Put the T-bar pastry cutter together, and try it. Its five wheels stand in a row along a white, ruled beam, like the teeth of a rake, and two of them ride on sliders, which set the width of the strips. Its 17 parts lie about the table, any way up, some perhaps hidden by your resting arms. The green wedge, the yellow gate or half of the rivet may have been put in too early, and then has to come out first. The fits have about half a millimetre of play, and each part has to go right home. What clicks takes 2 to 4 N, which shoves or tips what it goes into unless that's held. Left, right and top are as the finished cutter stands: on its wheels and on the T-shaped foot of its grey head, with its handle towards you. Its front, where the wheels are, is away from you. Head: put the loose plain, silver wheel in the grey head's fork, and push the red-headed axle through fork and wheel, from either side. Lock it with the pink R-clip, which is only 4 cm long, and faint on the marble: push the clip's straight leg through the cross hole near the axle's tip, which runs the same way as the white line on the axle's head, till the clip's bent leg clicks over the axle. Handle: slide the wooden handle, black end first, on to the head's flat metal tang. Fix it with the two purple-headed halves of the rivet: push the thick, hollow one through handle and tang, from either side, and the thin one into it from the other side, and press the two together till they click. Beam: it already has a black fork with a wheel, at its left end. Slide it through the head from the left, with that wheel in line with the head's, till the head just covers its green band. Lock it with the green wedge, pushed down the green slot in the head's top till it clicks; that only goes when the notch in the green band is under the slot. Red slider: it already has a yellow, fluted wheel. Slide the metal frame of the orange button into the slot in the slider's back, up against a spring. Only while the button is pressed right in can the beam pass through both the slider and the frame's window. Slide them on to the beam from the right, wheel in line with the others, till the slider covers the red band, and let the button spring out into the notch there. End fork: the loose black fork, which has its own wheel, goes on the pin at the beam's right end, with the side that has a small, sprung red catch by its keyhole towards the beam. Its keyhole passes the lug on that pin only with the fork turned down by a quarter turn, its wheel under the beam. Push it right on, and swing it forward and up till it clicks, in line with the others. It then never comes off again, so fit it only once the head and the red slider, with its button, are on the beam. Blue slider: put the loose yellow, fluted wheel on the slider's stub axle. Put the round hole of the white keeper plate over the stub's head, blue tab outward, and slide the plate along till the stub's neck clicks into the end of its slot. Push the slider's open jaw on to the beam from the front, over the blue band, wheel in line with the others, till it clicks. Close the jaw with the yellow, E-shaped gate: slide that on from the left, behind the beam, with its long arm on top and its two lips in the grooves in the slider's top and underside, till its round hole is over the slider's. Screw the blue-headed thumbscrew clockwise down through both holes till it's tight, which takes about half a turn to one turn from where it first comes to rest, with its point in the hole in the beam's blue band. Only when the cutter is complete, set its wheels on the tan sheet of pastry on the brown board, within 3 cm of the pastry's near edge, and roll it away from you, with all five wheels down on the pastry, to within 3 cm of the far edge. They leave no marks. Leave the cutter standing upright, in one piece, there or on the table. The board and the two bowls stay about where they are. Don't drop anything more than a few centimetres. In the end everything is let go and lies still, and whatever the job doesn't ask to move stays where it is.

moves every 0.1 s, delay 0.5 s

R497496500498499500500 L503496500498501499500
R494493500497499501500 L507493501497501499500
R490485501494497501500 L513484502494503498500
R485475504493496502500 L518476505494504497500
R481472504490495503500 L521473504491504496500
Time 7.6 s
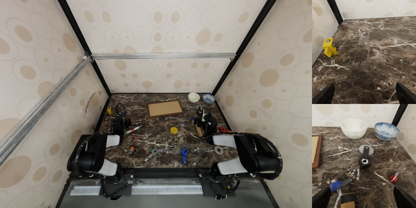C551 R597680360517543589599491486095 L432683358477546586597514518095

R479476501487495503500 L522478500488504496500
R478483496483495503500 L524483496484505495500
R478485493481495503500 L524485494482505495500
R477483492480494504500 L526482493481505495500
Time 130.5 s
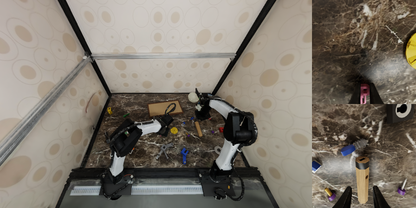C551 R590685355500600500600501503031 L515700335511597524592499461014

L499501498499500501511
L499501498499500501506
L497501499
L497501499
L497501499
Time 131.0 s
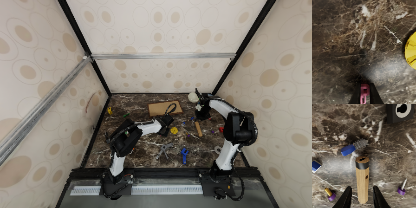C551 R590685355500600500600501503031 L515700335511596524592499460018

L497501499
L497501499
L497501499
L497501499
L497501499
L498501499
L498501499
L498501500
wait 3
R499503500500500500520 L498495499
R499506500500500500520 L498490497
R500509500500500500510 L498480496
R500512500 L498470496
R499510500 L499456497502499497500
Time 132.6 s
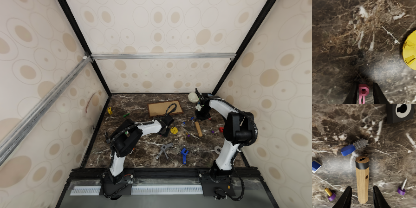C551 R590685355500600500600501503031 L516700335512596524592499460025

R499507501 L501442498505499494500
R500506501 L502432500510500487500
R500505500 L501430501513500483500
R499505500 L499444500511500484500
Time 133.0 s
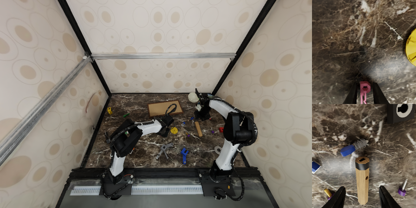C551 R590686355500600500600500503050 L513700333507598521592502460025

R500505500 L497454501512500483500
R500505500 L498459503514500480500
R500505500 L497459505516500477500
R500505499 L499453510519500474500
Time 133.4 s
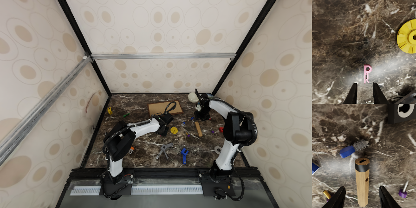C551 R590687356499600501600500503050 L512686332513596525592498460025

R500505500 L503451514521500473500
R499505499 L503452514522501472500
R500505499 L504454514521501472500
R500505499 L504454514521501473500
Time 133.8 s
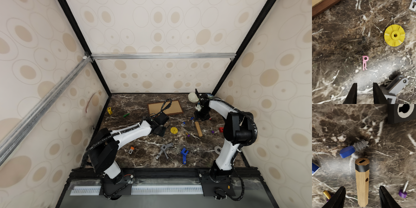C551 R590687356499600501600500503050 L508679328525592531591489459025

R500505499 L507457513519501478500
R500505499 L508458512518502479500
R500505499 L507460512517502481500
R500505499 L503462511516501481500
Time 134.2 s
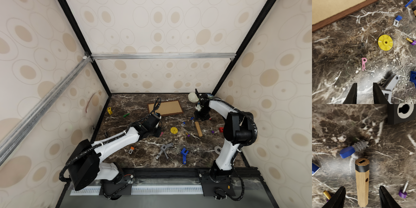C551 R590687356499600501600500503050 L505672328542580543588477458025

R499505499 L503462510516501482500
R500504499 L503461509516501482500
R500502499 L503460509517501482500
L503462508515500484500
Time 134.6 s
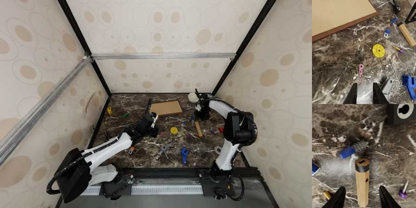C551 R590687356499600501600500503050 L504668329553569550584469455025

L504465508513500487500
L505466508511500489500
L504469507510500490500
L503472506509500491500
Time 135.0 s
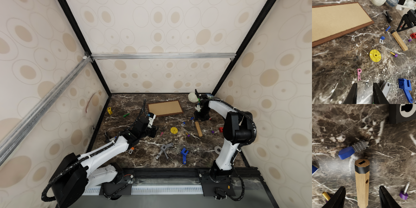C551 R590688355500600500600500503050 L503666330559560554580463453025

L502473506508500492500
L502473506508499492500
L502473506508499492500
L502473506508499492500
